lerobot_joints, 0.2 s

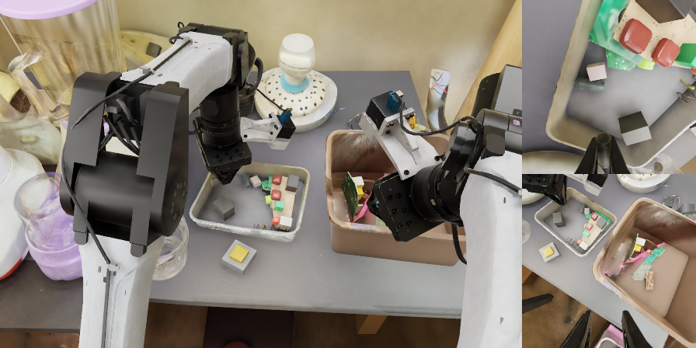R joints -24 69 59 -58 -26 -46, 271 -180 192, 49 26 -83, 45 -89 -1, 29. L joints -15 132 110 -70 0 57, 423 27 55, -3 1 -100, -95 -31 3, 12. Camera -57 -20 665, 62 -2 -78, -3 -100 0
{"right_j1.pos": -24.3, "right_j2.pos": 68.8, "right_j3.pos": 59.5, "right_j4.pos": -58.2, "right_j5.pos": -25.9, "right_j6.pos": -45.6, "right_grip.pos": 31, "left_j1.pos": -15.1, "left_j2.pos": 131.5, "left_j3.pos": 110.2, "left_j4.pos": -70.3, "left_j5.pos": 0.1, "left_j6.pos": 56.9, "left_grip.pos": 12}

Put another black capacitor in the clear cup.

{"right_j1.pos": -24.3, "right_j2.pos": 68.8, "right_j3.pos": 59.5, "right_j4.pos": -58.2, "right_j5.pos": -25.9, "right_j6.pos": -45.6, "right_grip.pos": 31, "left_j1.pos": -15.2, "left_j2.pos": 131.0, "left_j3.pos": 109.8, "left_j4.pos": -69.9, "left_j5.pos": 0.0, "left_j6.pos": 56.8, "left_grip.pos": 9}
